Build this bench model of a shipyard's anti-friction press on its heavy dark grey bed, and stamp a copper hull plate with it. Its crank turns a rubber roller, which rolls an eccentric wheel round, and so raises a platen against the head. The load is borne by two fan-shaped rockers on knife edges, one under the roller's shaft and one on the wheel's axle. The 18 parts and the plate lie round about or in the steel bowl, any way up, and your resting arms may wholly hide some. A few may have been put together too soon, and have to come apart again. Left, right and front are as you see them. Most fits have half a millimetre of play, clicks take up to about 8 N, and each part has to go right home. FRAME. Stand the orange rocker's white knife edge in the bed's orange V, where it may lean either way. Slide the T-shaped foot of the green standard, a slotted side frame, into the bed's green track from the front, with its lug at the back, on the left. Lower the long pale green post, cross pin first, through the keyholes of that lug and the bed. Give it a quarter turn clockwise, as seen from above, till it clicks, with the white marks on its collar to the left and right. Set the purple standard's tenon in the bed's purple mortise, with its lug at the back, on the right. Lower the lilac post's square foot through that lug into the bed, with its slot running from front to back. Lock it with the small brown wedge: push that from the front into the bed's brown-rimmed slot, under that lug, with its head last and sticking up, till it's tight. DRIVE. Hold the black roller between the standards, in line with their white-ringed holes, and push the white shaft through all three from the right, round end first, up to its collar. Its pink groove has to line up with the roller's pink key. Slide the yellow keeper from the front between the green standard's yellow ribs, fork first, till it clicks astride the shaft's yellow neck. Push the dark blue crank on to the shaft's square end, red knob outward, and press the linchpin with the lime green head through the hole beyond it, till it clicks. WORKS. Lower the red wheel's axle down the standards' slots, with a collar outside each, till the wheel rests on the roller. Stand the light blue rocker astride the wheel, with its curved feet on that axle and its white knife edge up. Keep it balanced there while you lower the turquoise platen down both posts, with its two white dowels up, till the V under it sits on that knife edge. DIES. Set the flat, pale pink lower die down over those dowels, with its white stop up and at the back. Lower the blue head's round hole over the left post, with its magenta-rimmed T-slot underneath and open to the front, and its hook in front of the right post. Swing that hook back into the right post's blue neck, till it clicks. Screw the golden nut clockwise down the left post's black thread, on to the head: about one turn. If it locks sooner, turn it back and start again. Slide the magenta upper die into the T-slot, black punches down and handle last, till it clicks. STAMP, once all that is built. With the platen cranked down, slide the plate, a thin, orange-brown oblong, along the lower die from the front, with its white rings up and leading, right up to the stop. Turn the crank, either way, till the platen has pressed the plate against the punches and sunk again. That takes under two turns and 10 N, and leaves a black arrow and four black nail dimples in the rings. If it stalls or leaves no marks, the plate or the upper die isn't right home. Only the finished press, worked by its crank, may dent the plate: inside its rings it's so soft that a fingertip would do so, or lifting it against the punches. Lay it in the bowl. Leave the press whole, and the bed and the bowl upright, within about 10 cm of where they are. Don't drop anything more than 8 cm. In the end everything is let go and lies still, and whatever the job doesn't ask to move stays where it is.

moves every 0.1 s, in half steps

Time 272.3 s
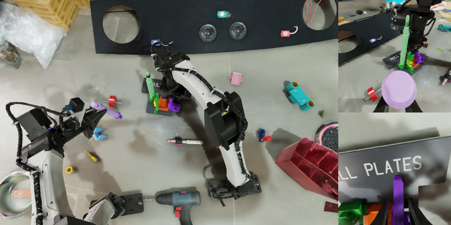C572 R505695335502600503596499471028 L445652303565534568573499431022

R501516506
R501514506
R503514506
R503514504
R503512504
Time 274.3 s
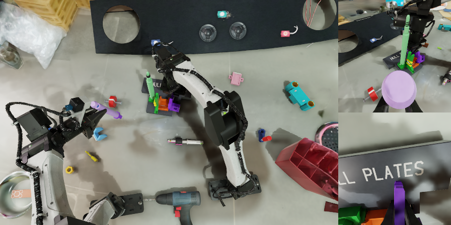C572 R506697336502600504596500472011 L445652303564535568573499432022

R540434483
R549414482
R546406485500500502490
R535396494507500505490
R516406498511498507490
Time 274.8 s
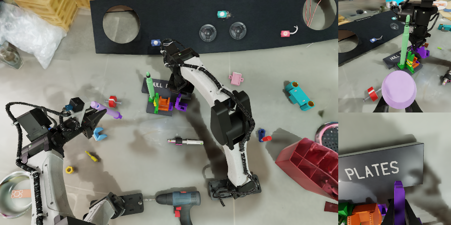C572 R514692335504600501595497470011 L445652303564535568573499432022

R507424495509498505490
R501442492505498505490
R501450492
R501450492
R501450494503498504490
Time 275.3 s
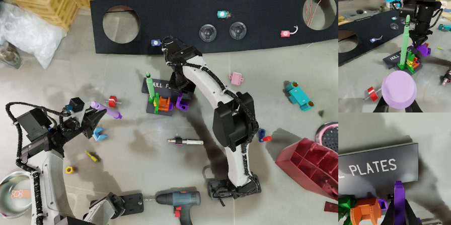C572 R514689334504600501596497471011 L445652303564535568573499432022

R498452496505498505490
R498458502505498505490
R496474502505498505490
R496492502
R498508500
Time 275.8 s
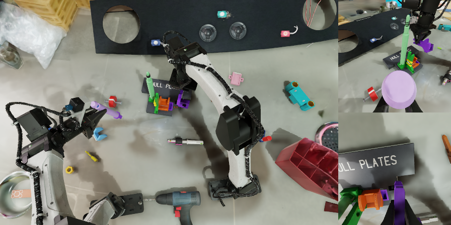C572 R514682334501600505596500472011 L445652303564535568573499432022

R498512498
R498512498
R498512498
R498512498
R498510498
R498510500
R498508500
R498508502
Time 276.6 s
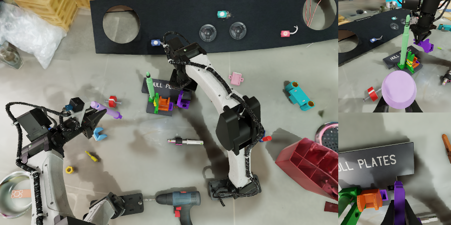C572 R515682334502600504596500472011 L445652303564535568573499432022

R498506502
R498504504
R497504506
R498504504
R500504504
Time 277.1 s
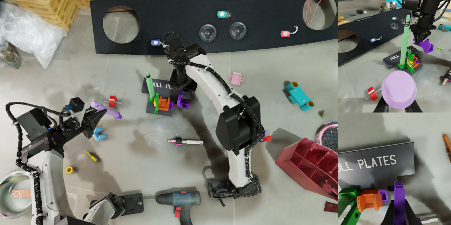C572 R515683334501600505596500472011 L445652303564535568573499432022

hold
hold
hold
R507506495502480500490
R513508492504458500490
R527510473502432500490
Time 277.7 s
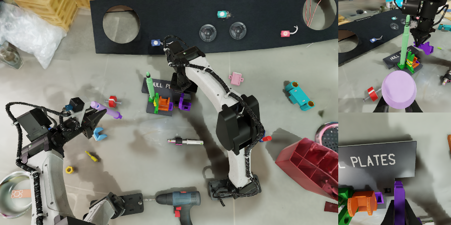C572 R516688332503600502598498483011 L445652303564535568573499432022

R536490468506416503490
R534470466509408505490
R528464469511406505490
R522470468511404505490
R520480466507404505490
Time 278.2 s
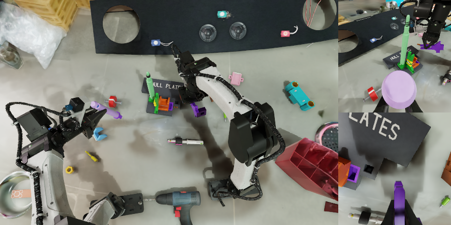C572 R524689323502600500594498535011 L445652303564535568573499432022

R518484466505404505490
R516482468505406505490
R508480467507404505490
R502478464507404507490
R498482466509404507490
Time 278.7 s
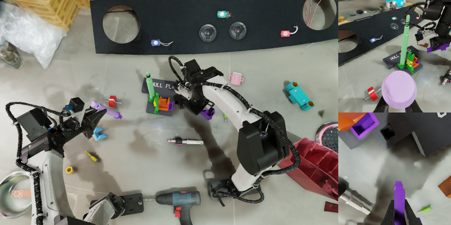C572 R528690315500600499560501580011 L445652303564535568573499432022

R494486467509404507490
R491496471509404507490
R487502472509404509490
R491512475511408509490
R495520477511414509490
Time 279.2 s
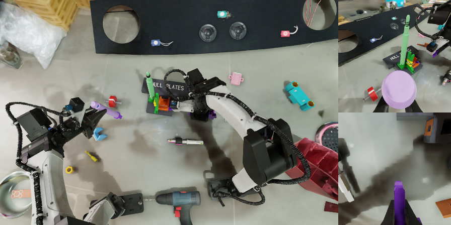C572 R529694308499600499510502599011 L445652303564535568573499432022

R498526484511432507490
R499528490509450507490
R499526492507472507490
R499524492503488504490
R494510497503494504490
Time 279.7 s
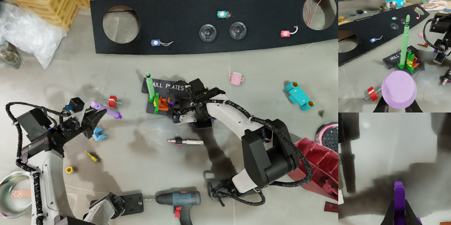C572 R531702304498600498486501599011 L445652303564535568573499432022

R492500501503498504490
R492496501
R494496497
R497496496
R497496494
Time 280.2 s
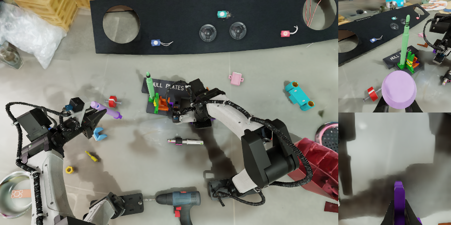C572 R531702305497600500486500599011 L445652303564535568573499432022

R497496496
R496494498
R498494500
R498494500
R500494500
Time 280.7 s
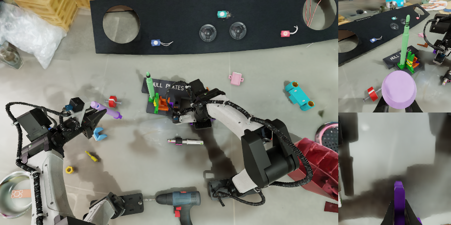C572 R531702304497600499486500599011 L445652303564535568573499432022

R500494500
R500496500
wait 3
R500504500
R498510502500498500490
R498512500
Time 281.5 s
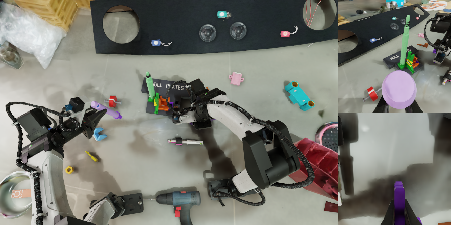C572 R530702304496600500486500599011 L445652303564535568573499432022

R498516498
R498514500498498500521
R496510502500498500521
R496508503500498500516
R496508503
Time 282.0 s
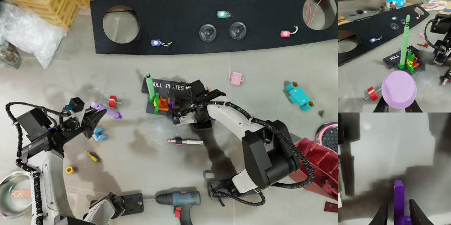C572 R531703304496600500485500599030 L445652303564535568573499432022

R496508503
R496508503
R500496496496500500500
R508482487492500497500
R508460487492500497500
R509438489492500497500
